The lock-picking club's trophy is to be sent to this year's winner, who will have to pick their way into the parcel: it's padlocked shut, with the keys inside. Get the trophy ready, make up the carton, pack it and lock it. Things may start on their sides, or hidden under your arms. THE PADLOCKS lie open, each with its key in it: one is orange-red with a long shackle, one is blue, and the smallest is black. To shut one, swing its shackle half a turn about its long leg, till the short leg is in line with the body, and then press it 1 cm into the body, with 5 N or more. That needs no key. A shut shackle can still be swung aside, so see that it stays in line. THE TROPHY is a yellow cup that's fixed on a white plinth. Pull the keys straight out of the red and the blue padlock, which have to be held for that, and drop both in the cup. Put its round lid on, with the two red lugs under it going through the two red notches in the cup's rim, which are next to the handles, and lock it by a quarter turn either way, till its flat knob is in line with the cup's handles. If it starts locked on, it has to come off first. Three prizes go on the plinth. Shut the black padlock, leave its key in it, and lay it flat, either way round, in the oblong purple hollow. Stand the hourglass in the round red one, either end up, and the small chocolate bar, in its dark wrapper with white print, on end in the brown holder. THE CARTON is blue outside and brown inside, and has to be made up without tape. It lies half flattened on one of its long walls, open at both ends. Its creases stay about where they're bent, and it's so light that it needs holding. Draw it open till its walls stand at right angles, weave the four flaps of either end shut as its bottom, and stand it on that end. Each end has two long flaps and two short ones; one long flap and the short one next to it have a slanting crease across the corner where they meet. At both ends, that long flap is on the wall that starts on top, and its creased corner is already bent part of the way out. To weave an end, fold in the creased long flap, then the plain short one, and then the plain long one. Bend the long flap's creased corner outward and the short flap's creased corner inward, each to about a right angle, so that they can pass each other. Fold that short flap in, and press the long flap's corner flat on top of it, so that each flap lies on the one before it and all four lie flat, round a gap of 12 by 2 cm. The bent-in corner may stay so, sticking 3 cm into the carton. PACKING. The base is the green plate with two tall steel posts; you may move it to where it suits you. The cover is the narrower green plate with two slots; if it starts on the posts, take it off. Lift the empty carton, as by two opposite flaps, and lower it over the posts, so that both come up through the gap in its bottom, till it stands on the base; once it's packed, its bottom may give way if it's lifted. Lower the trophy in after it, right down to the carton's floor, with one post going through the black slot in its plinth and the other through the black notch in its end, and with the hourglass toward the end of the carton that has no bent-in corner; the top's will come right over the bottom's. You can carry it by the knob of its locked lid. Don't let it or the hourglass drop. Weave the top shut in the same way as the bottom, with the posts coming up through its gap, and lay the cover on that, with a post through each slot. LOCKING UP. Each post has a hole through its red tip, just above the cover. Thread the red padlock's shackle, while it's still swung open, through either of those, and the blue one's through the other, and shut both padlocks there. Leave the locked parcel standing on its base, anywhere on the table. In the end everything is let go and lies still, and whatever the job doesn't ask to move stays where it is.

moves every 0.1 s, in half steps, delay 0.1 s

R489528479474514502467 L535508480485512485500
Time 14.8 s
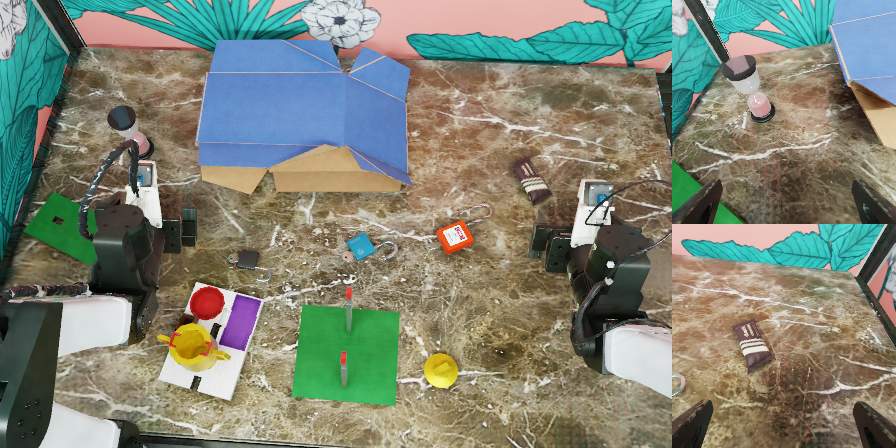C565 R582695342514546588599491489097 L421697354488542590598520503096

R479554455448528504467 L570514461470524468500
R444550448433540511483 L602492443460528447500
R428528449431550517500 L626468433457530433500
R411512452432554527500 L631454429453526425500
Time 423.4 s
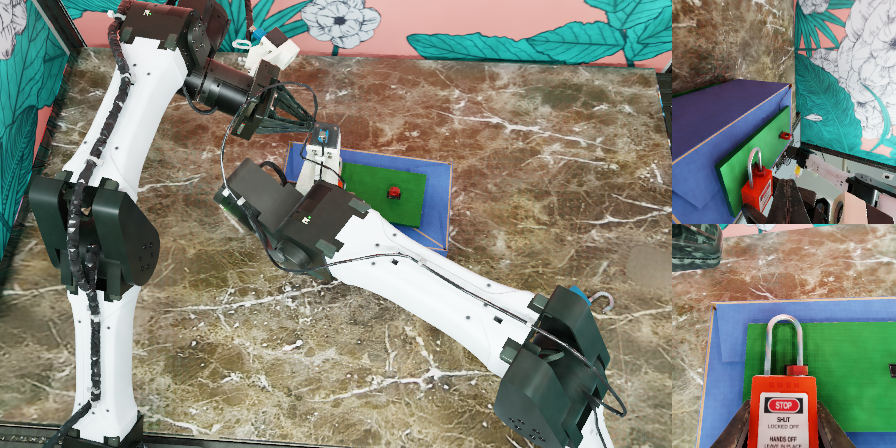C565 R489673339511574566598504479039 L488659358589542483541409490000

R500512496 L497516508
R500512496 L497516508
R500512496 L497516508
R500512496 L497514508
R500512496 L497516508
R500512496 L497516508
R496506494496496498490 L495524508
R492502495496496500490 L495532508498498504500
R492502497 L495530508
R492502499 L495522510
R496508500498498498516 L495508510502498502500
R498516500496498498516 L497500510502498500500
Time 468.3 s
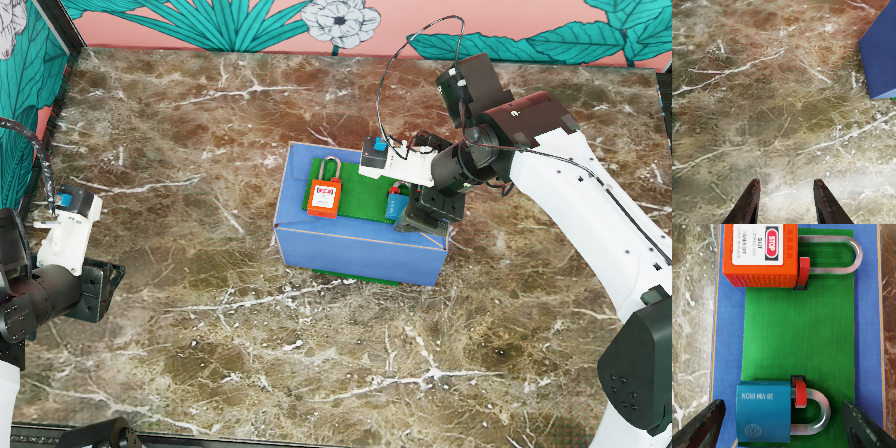C565 R515674337451587509518500598080 L420671314514581557597500476039

R511474485498498500500
R521462481494498498500
R533446482494498498500
R539434487
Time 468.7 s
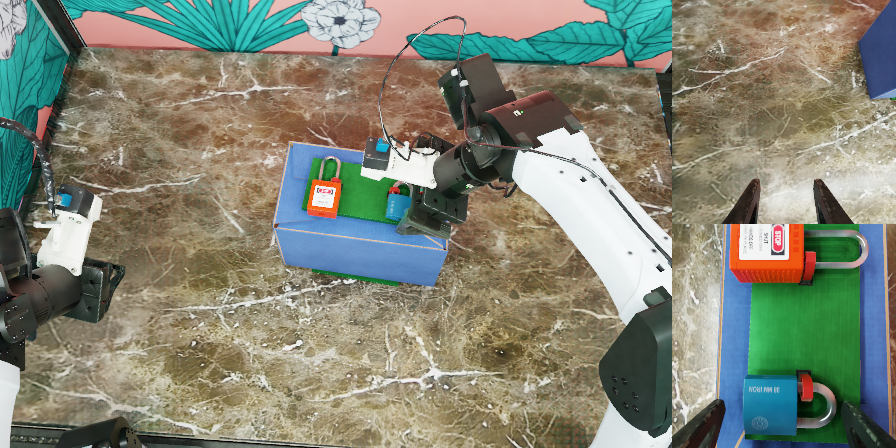C565 R516673336451587507518503598080 L420671314514581557597500476039

R530440496502498500500
R518454497504498502500
R506468496
R502472498506496502500
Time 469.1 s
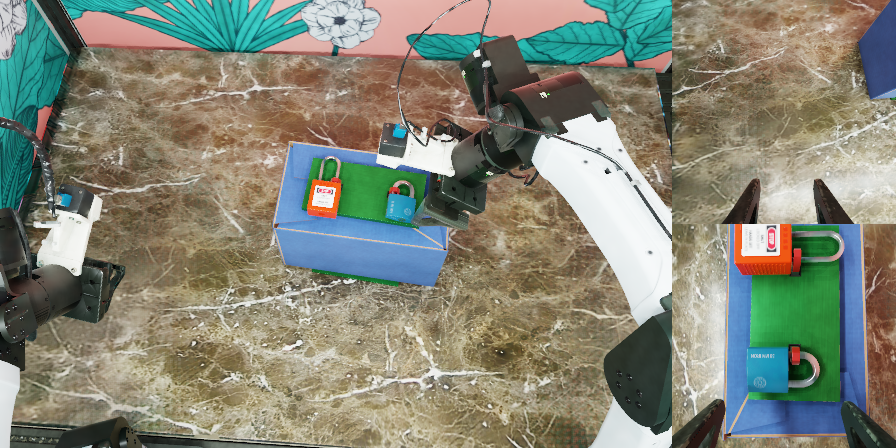C565 R520668336452587507519503598080 L420671314514581557597500476039

R502472500506496502500
R502470500506498502500
R502470500506498502500
R502472500506498502500
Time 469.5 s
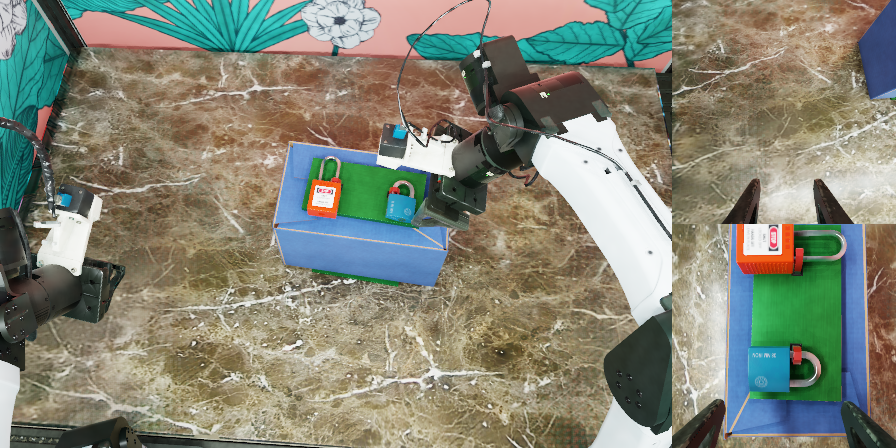C565 R521668336452587506519503598080 L420671314514581557597500476039

R502470500506498502500
R502472500506498502500
R502472500506498502500
R502470500506498502500
R502470500506498502500
R502472500506498502500
R502470500506498502500
R502472500506498502500
R502472500506498502500
R502470500506498502500
R502472500506498502500
R514462503506504502500
R526452504508510501500
R566454495516532501500
R597462485522554500500
R624480459518570499500
R631490457516580499500
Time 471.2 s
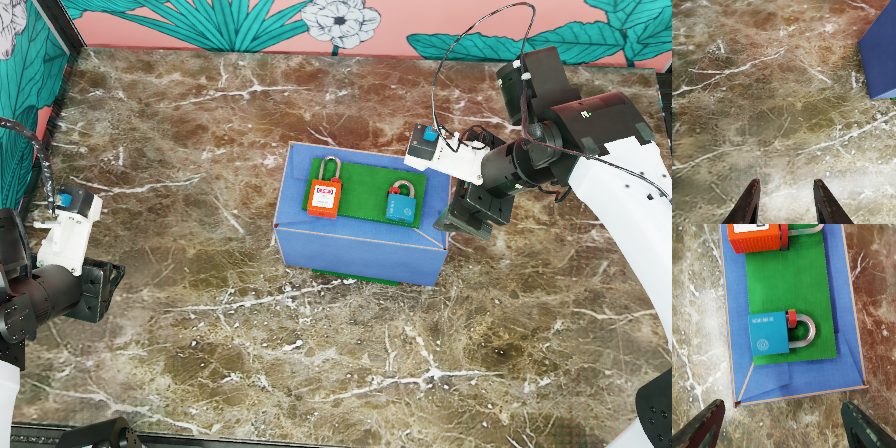C565 R531665332453587517534500594080 L420671314514581557597500476039

R630500459514582501500
R631506457510584501500
R629508449506584502500
R628510441504584502500
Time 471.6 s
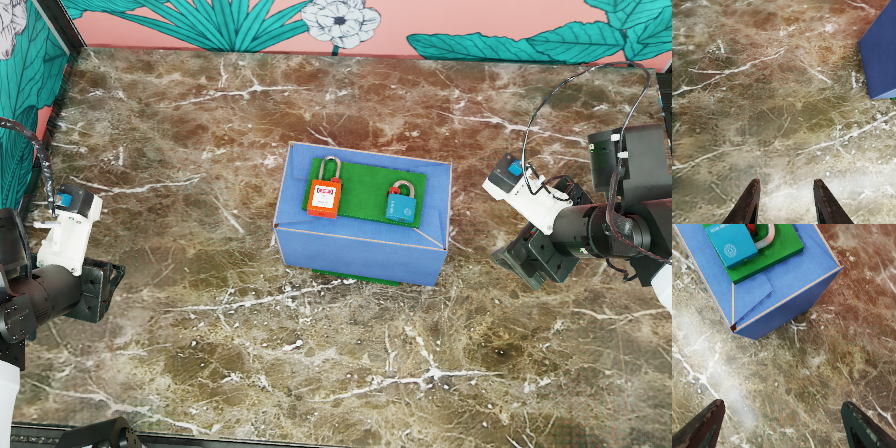C565 R551667320464585537569498573080 L420671314514581557597500476039

R624512437502582504500
R618512436502580506500
R609508446504572506500
R601508451504564504500
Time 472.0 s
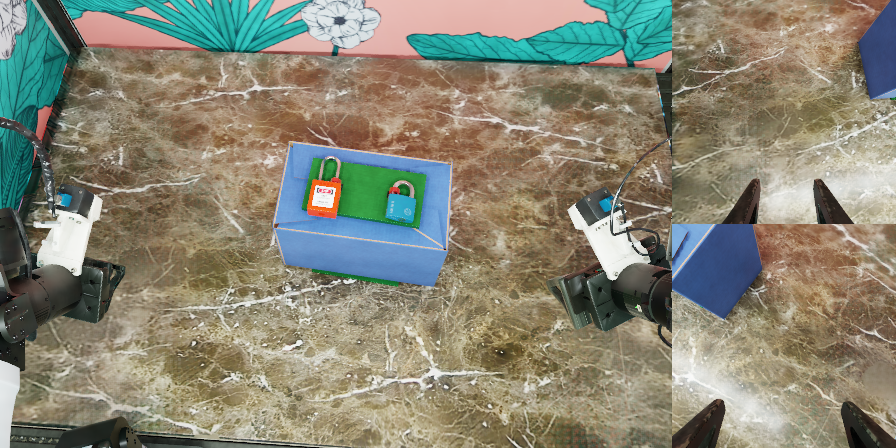C565 R571669309480583551593500538080 L420671314514581557597500476039

R576506467502548500500
R555504476500534498500
R527500490500516498500
R516500497500508498500
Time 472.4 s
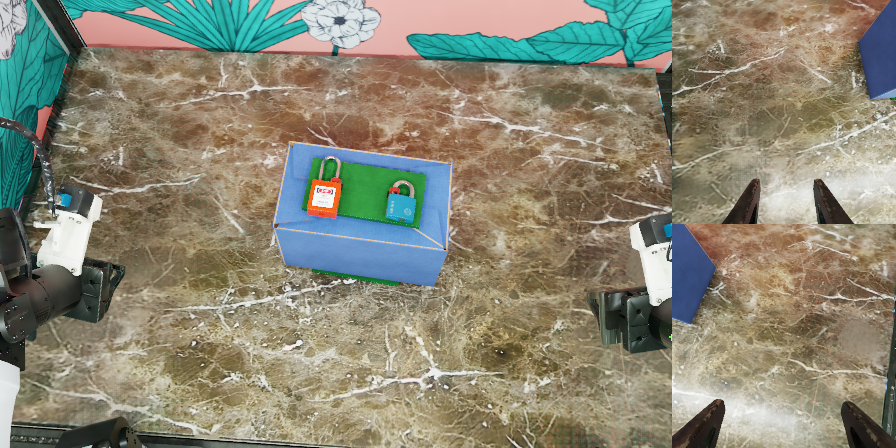C565 R582670303491582557599501514080 L420671314514581557597500476039

R510500499
R508498501
R508496501
R508494501
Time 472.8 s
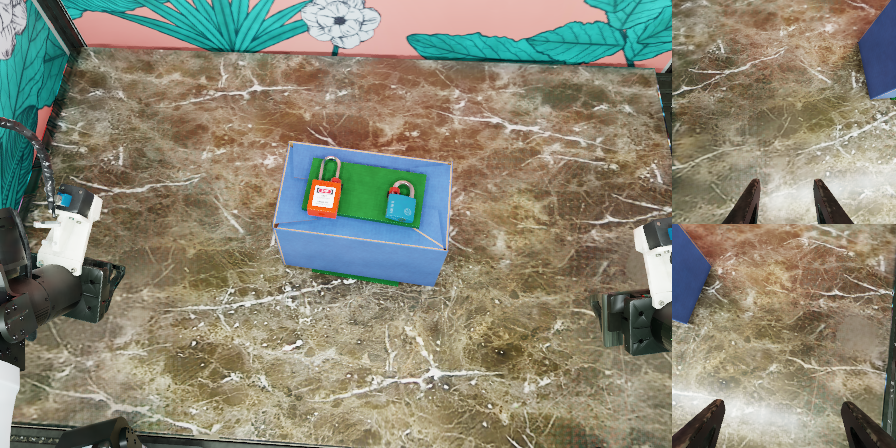C565 R582671302492582557599501512080 L420671314514581557597500476039

R506494502
R506494502
R508494501
R508496501
R506496502
R506496502
R506496502
R506496504
R506496504
R506496504
R506496504
R506496504
R506496504
R506494502
R506494502
R504492502
R504494502
R504494504
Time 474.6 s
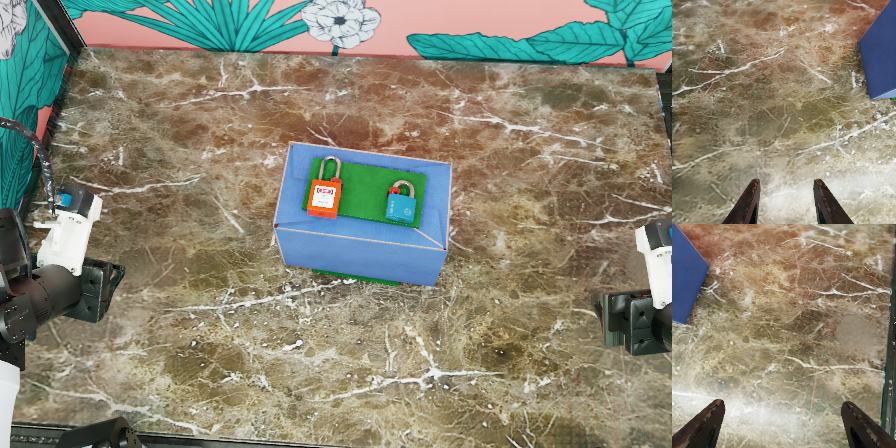C565 R583671302493582557599501511080 L420671314514581557597500476039

R504494504
R504494502
R504492502
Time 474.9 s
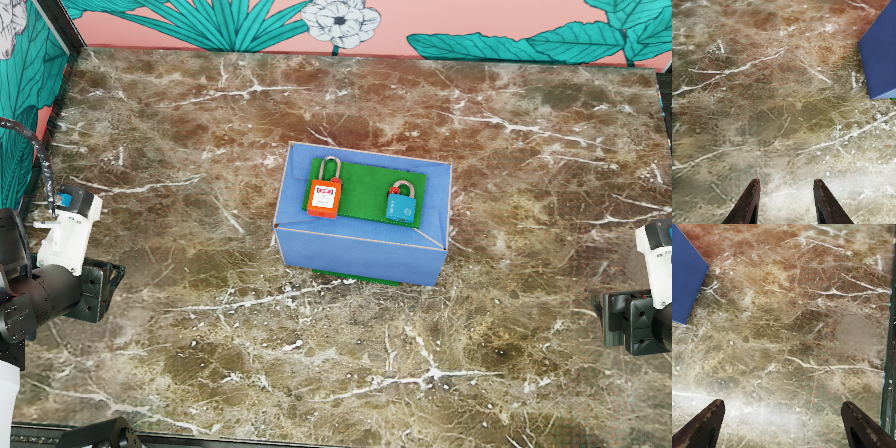C565 R583671302493582557599501511080 L420671314514581557597500476039

done
